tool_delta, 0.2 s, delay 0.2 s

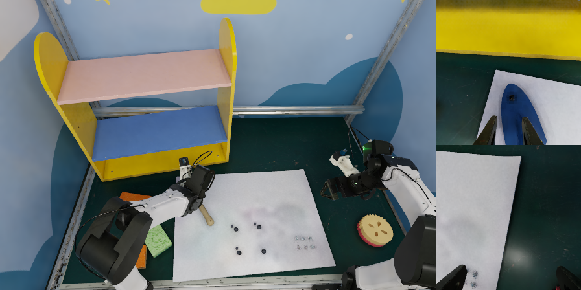R 407 757 430, -26 93 26, 94 18 29, 92. L -99 814 478, -21 72 67, 96 3 27, 29. Camera 875, 1 77 64, 100 -2 0

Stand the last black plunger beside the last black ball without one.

R500500500500500500501 L516503510499510498500
